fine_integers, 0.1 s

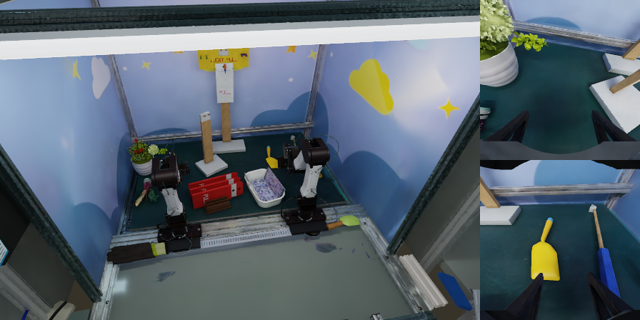R 381 -306 73, 88 -2 -47, -3 -100 0, 66. L 377 317 94, 89 4 -46, 11 -99 11, 93. Camera -795 143 1051, 77 -12 -62, -15 -99 0
38099,-30639,7273,26786,-323,16120,6565,37655,31747,9402,26402,2356,16069,9300

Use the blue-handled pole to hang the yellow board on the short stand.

39289,-34386,7554,26435,-1294,15932,5359,37655,31747,9402,26402,2356,16069,9300
